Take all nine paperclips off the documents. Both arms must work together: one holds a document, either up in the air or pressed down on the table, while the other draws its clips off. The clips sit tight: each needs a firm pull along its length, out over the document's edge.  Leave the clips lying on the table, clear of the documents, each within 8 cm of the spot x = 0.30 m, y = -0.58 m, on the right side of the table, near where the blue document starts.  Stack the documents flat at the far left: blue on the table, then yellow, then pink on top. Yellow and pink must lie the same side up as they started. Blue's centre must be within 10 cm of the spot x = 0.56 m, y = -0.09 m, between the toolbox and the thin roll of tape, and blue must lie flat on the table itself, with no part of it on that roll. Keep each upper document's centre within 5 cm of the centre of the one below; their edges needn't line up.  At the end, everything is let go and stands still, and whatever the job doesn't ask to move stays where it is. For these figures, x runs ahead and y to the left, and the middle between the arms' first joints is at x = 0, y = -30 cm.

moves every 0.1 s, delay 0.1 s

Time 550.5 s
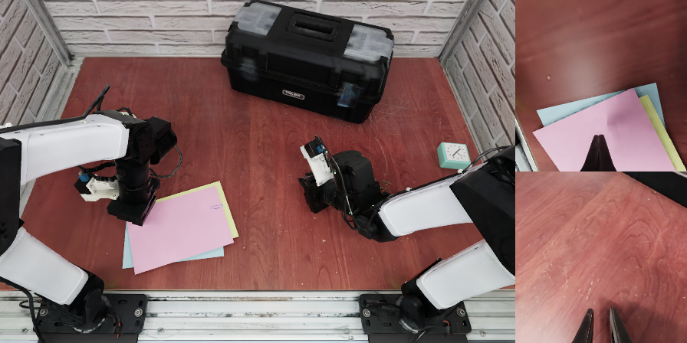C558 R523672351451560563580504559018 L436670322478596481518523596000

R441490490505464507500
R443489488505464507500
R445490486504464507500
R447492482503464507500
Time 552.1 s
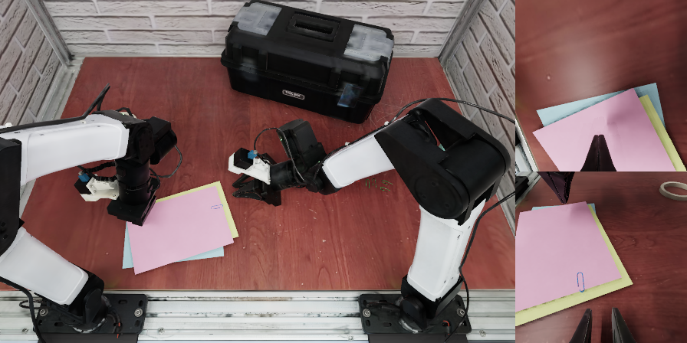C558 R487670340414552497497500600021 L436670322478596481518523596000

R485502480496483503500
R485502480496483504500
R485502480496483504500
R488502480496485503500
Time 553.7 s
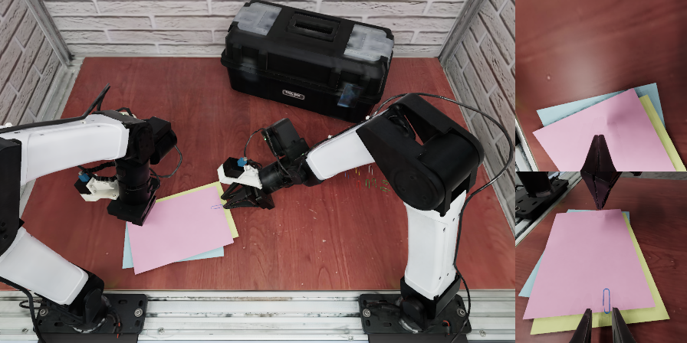C558 R482671334416548476475504597021 L436670322478596481518523596000

hold
hold
R492502500 L511501505
R485502500 L520502509501499500500
R481502500501502500500 L525503512
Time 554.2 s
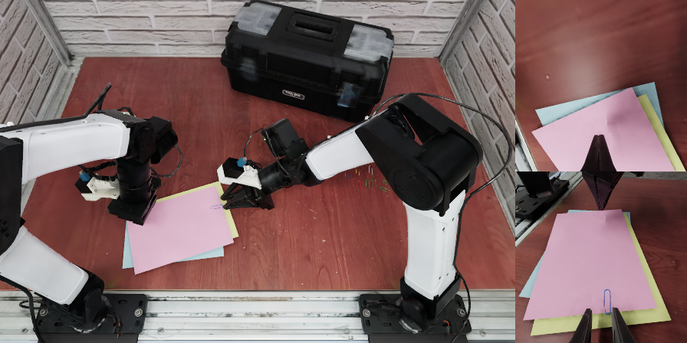C558 R480671333416548475474504596021 L438670324478596481519523595000

R486501503501503500500 L519502507501497500500
R494505506502504499500 L510501503501496499500
R499509508502504499500 L504501500500496499500
R500513508502504499500 L503501500500497499500
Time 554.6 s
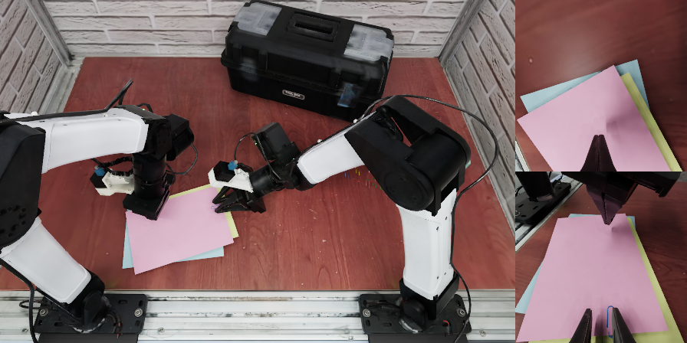C558 R477672332416547475474505596021 L442671326477596482519523596000

R501514507502503499500 L503500500
R501512506502503499500 L503500500
R503511505501504498500 L502500500
R505512503500504496500
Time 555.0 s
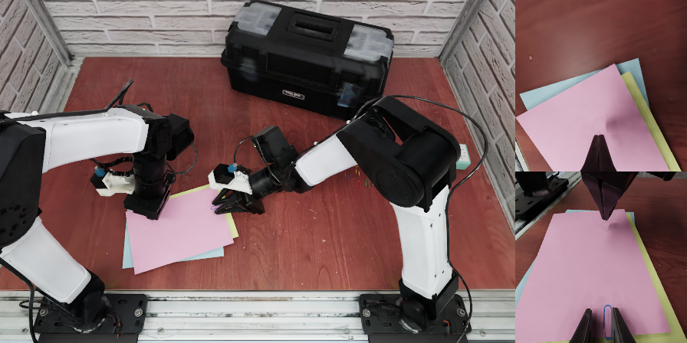C558 R476675333415547475474503596021 L442671326478596481517523596000

R506512502500504496500
R508514501499504494494
R509517500498504493494
R509517500498504493490
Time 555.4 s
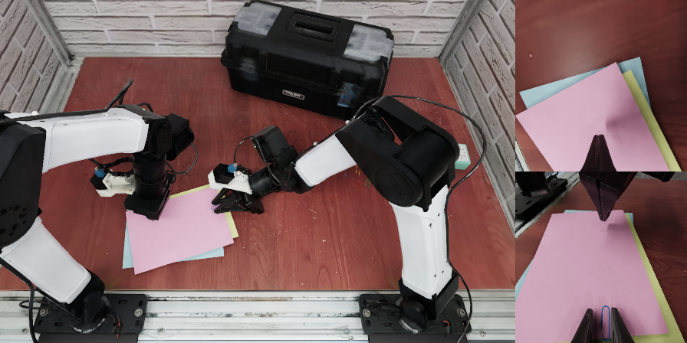C558 R476675333415547476474503597016 L442671326478596481516523596000

R509517500498504493494
R509517500498504493500
R509516499498504494500
R509517499498504493500
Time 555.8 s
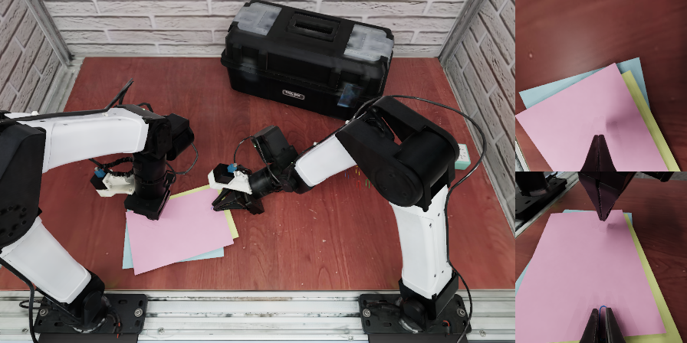C558 R476675333415547476474503597009 L442671326478596481516523596000

R509517499498504493500
R509516499498504494500
R508515499498503494500
R508515499497503494500
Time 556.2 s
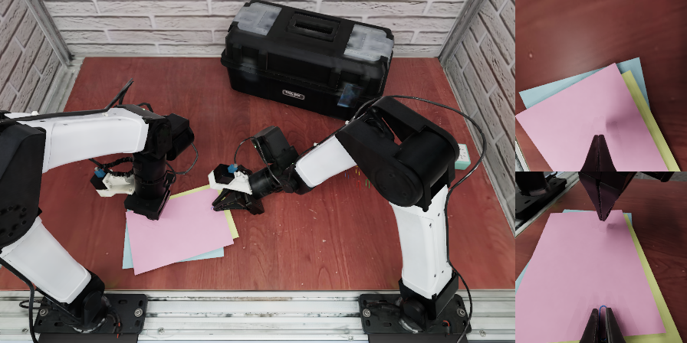C558 R476675333415546477474502597009 L442671326478596481516523596000

R508514499497503494500
R507514499497503494500
R507514498497503494500
R507514498497502494500
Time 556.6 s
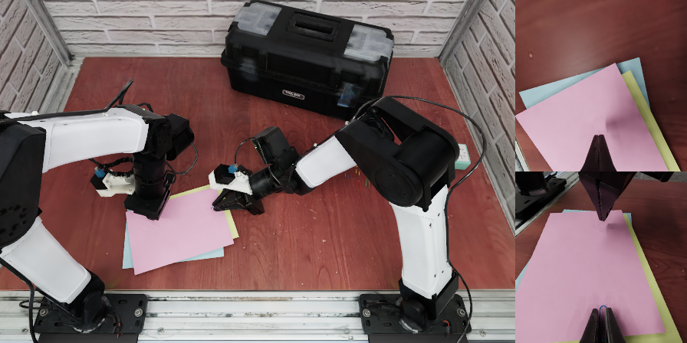C558 R476675333414546477475502597009 L442671326478596481516523596000

R507514498497502494500
R507514498497502494500
R507514497497502494500
R507514497497502494500
R507514497497502494500
R507514497497502494500
R507514497497502494500
R507514498497502494500
R507514498497502494500
R507514498497502494500
R507514497497502494500
R507514497497502494491
R507514497497502494491
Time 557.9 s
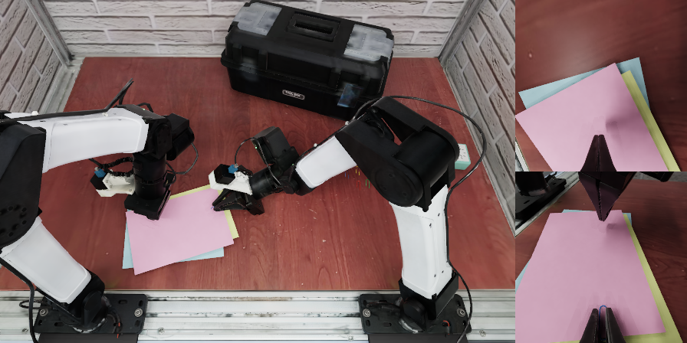C558 R476675333414546477475502597007 L442671326478596481517523596000

R507514497497502494495
R507514497497502494495
R507514497497502494495
R507514497497502494495 L499504499
R507514497497502494495 L497508499
R504507499499501496495 L497514498
R502501500500501498495 L496518496
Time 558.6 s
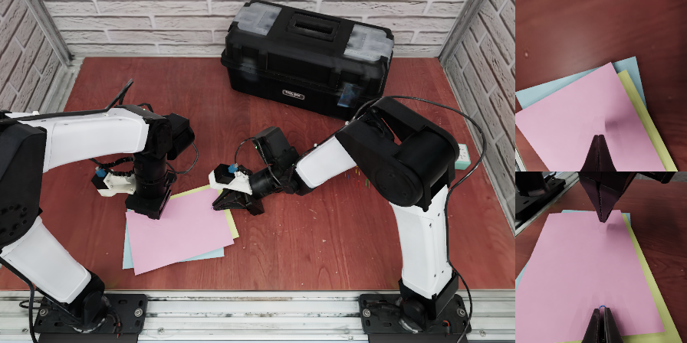C558 R476675333414546477475502597007 L443672326479596482517522596000

R502500501 L499518498500500500500
R502499501 L501515502502500499500
R502499501 L501518504
R502500501 L499524505
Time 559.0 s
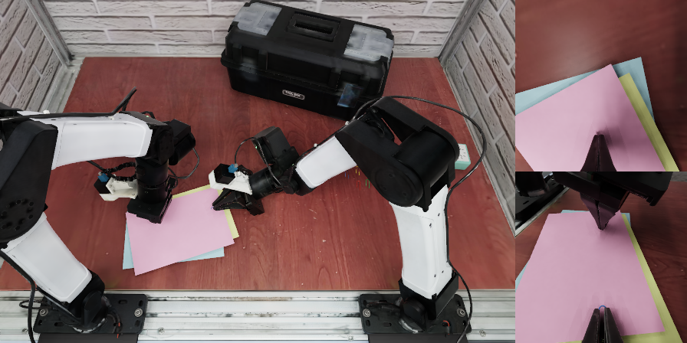C558 R476675333414546477475502597007 L442675326479596481517523596000

R502500501 L498533505503499499500
R502501501 L496542504503499500500
R511511503498504493495 L493546502503499501500
R521522505495507489495 L491549502503499502500
R528529505493509485495 L487548498502499504500
R536535507491511482495 L483547495501499506500
R541539508491513480495 L477546490499499509500
R545542510490514478495 L472545486497500511500
R548543512489515477495 L470544484496500513500
R551543513489516476495 L467543481495500514500
R551541516489517477495 L467543481495500514500
R551539518490517478495 L467543482495500514500
R500500500500500500495 L500500500500500500500
R500500500500500500495 L500500500
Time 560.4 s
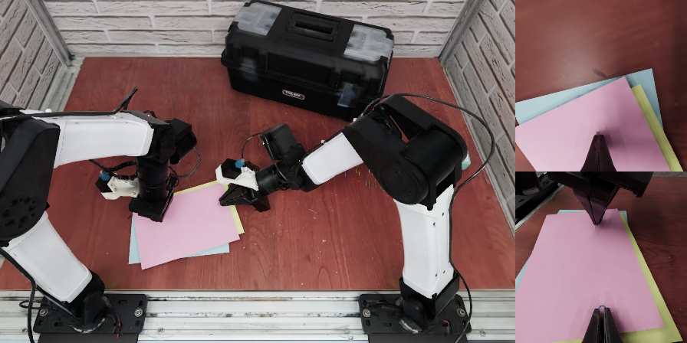C558 R480675336414547480479503598007 L444674327480596482517522596000

R502502500 L494506497
R504503502 L494505496
R502502500 L495504496
R502502500 L495503496
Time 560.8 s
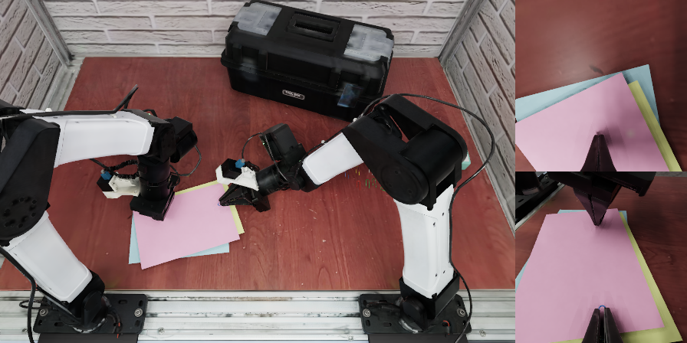C558 R480675336414547480479503598007 L444675327480596482517521596000

R502503500 L495503496
R502503500 L495498496
R502503500 L495493496
R502502500 L495491499498500503500
R502502500 L495489502498501505500
R502503500 L495493502498501504500
R502502500 L496500502499501503500
R502502500 L496508498498500503500
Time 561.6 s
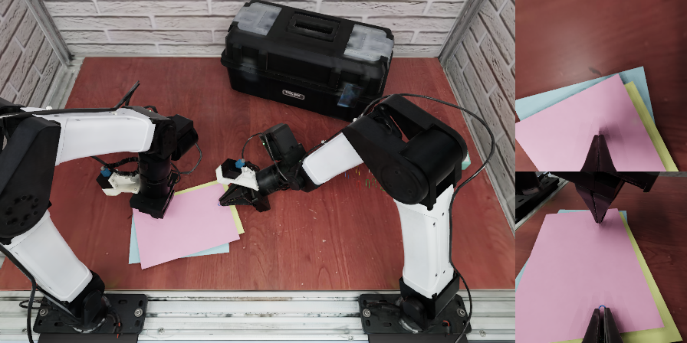C558 R480675336414547480479503598007 L443674328477596481517523596000

R502502500 L497512498
R502502500 L499514501500500501500
R502502500 L501515503501500499500
R502502500 L499522503502500500500
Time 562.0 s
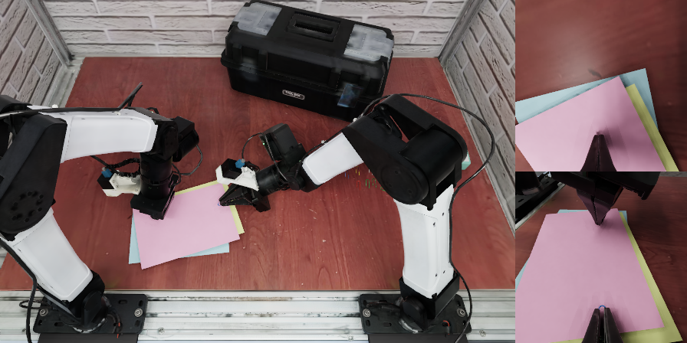C558 R480675336414547480479503598007 L443675328477595480517524596000

R502502500 L498530504
R502502500 L496539504
R502502500 L495547504502499501500
R512512502497504494495 L492550503503499502500
R521523504494507490495 L488555501502499503500
R530530505492510486495 L485554498501499505500
R537536507490513483495 L481554495500499507500
R543539509489514481495 L476552491498499509500
R548543510488516478495 L471551487496499512500
R550543512488517478495 L468550485496500513500
R552542514488518478495 L466549483495500514500
R552540517488518479495 L466549483495500514500
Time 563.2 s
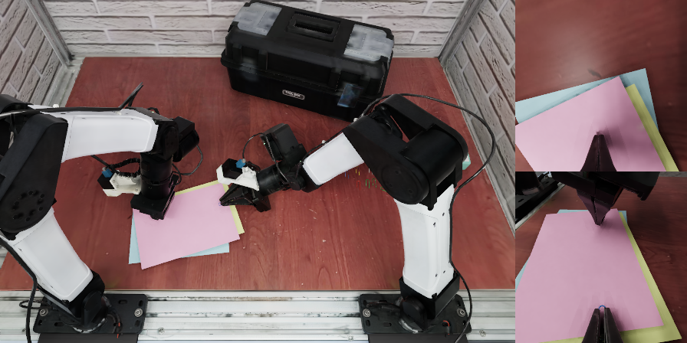C558 R483675337414547481481506598007 L443675328477595480517524596000

R542537518492517480495 L466550483495500514500
R528536507494512482495 L467550484496500514500
R524536503494510482495 L467550485496500513500
R526535504495510482495 L467550485496500513500
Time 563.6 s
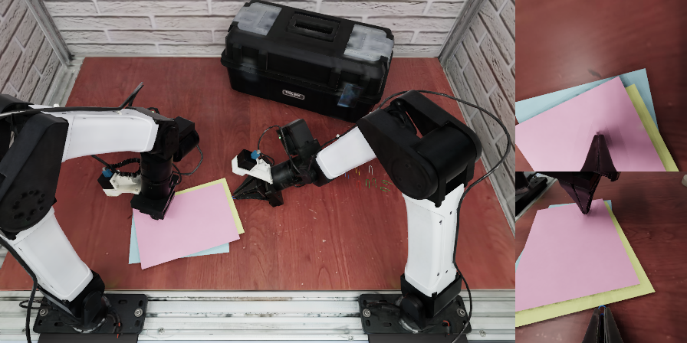C558 R488676341414550486489509599007 L443675328477595480517524596000

R526530503495508485495 L467550485496500513500
R518520499498503490495 L475552491499500509500
R507509495501498496495 L482554497501499506500
R503498491503493500495 L490542501502499503500
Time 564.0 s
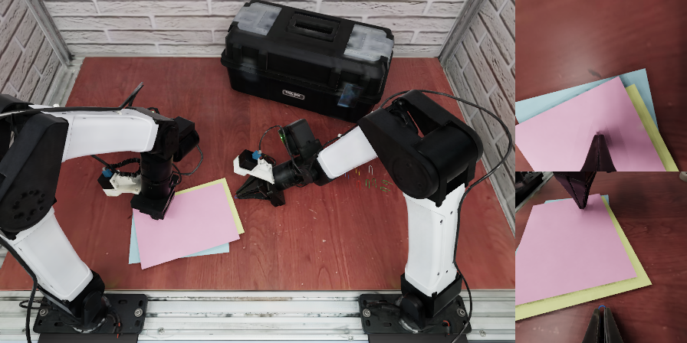C558 R489676342414550486488507599007 L443675328477595480517524596000

R502488486503490504495 L499530505503500499500
R501474486501491503495 L498514502502500500500
R498460488500493503495 L498499499501500501500
R495461492501495504495 L498498499
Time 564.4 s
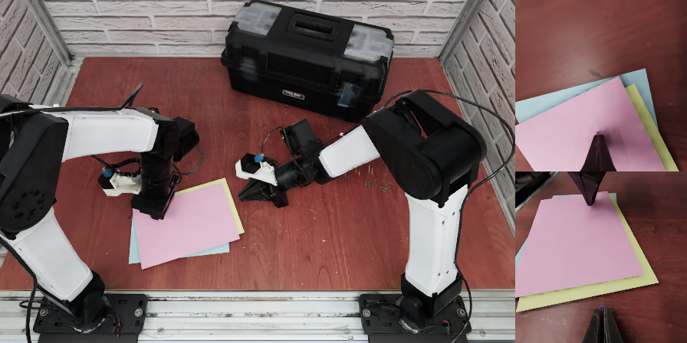C558 R492676339417553482485509598007 L443675328477595480517524596000

R491462498504495507495 L498497499
R486463504507495511495 L498494499
R484463507509495513495 L498491499
R483463508510494513495 L498489499
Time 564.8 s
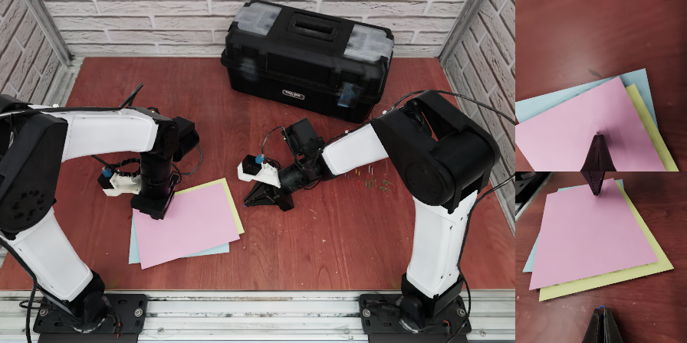C558 R494676336420556480486515598007 L443675328476595480517524595000

R483463508510495514495 L498487499
R483463509509495513495 L498488500
R484467508508495513495 L499488501
R487475505506495511495 L499489502
